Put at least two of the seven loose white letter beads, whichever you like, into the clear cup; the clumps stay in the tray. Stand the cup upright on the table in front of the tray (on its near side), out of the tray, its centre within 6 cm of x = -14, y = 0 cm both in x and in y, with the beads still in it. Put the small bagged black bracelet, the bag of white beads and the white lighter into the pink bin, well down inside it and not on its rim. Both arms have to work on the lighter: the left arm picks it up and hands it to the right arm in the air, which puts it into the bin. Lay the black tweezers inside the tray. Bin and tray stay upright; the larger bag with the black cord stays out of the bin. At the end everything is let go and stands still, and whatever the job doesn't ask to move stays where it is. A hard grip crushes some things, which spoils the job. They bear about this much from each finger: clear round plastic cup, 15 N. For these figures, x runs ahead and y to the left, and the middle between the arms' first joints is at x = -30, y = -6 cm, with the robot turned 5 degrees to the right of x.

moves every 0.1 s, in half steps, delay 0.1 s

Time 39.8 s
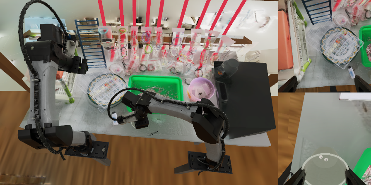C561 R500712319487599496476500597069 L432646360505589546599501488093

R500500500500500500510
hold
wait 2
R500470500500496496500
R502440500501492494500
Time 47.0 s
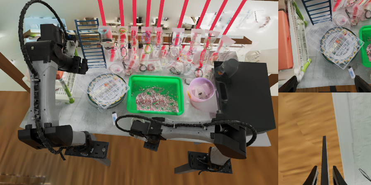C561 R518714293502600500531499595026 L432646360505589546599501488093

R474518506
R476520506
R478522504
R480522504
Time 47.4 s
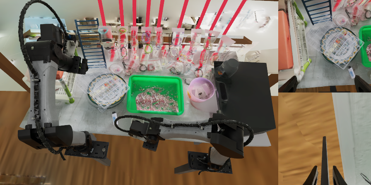C561 R517716293501600500531499595026 L432646360505589546599501488093

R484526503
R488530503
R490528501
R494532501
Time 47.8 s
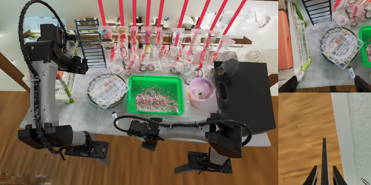C561 R516717294500600501531499595026 L432646360505589546599501488093

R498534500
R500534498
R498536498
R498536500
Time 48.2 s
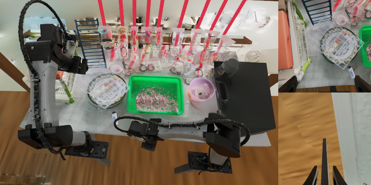C561 R515719294499600501531499595026 L432646360505589546599501488093

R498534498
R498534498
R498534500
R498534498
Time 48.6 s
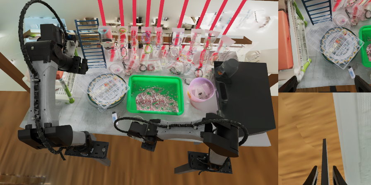C561 R515721294499600501531499595026 L432646360505589546599501488093

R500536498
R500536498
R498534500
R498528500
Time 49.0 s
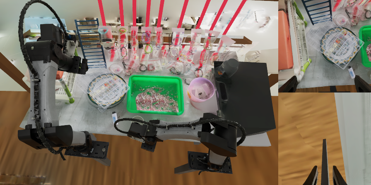C561 R515724294499600501531499595026 L432646360505589546599501488093

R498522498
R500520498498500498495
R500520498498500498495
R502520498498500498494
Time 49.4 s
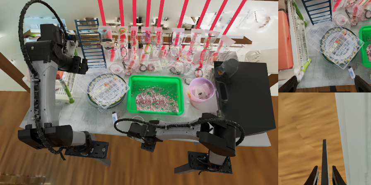C561 R515725294499600501531500595023 L432646360505589546599501488093

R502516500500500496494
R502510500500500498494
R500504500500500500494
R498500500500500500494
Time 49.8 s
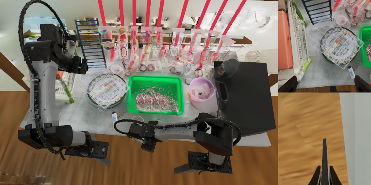C561 R515727294500600500531500595015 L432646360505589546599501488093

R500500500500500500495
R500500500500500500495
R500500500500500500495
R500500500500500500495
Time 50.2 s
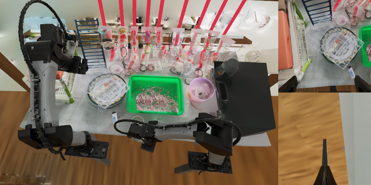C561 R515727294500600500531500595003 L432646360505589546599501488093

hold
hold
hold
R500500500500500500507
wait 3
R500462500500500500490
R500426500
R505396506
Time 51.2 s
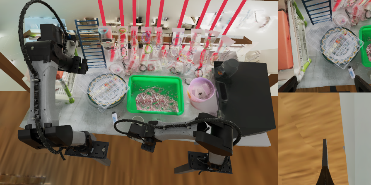C561 R516727293501600500531500595000 L432646360505589546599501488093

R503372514502496504500
R520396520500482504500
R538430525500466500500
R555462533500454496514
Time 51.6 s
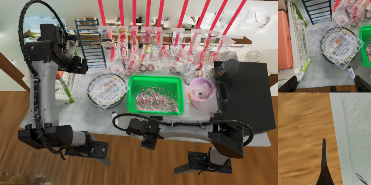C561 R515712295498600501528500596000 L432646360505589546599501488093

R557476537500446496513
R562484539500442498523
R560484539500440498513
R558484539500438500507
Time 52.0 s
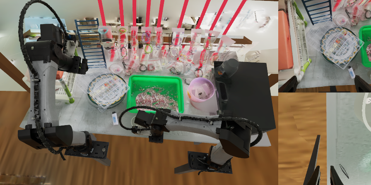C561 R523711301501600499507501600022 L432646360505589546599501488093

R553484538502438502500
R540486527502452502500
R534486523502454502500
R528488524502456502500
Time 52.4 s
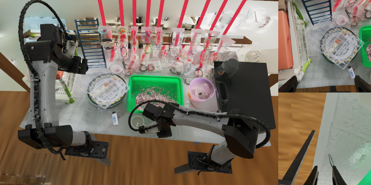C561 R531710306502600499483502599025 L432646360505589546599501488093

R530488523502460502500
R526494520502468504500
R519498514502476504500
R513502513502482504500
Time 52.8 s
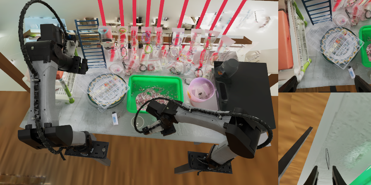C561 R535711309502600498468503595025 L432646360505589546599501488093

R509502511504486504500
R507504513504488504500
R509506511504490504500
R507502513504494504500
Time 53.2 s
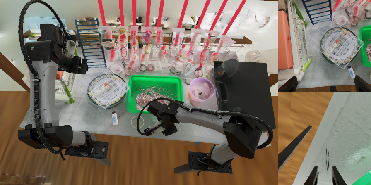C561 R536713310502600498462503593025 L432646360505589546599501488093

R507498511502496504500
R503492510
R505492508
R504492504
